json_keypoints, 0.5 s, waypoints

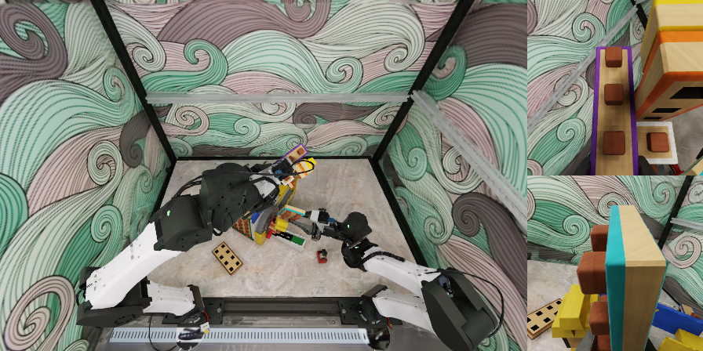R 236 -46 243, 30 95 6, 91 -30 29, 27. L 223 37 487, 80 -55 -25, -58 -60 -56, 31. Camera -116 52 876, 65 1 -76, 0 -100 -1
{"right": {"points": [200.1, -160.2, 235.0, 214.4, -38.8, 235.9, 256.9, -52.9, 249.5]}, "left": {"points": [127.4, 103.0, 517.0, 208.6, 22.2, 473.0, 238.3, 52.8, 501.5]}}

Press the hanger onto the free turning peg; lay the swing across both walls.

{"right": {"points": [201.9, -98.3, 254.1, 232.2, 17.4, 267.6, 249.1, 10.3, 275.7]}, "left": {"points": [137.4, 75.4, 499.7, 241.6, 27.7, 462.6, 250.0, 43.7, 471.2]}}
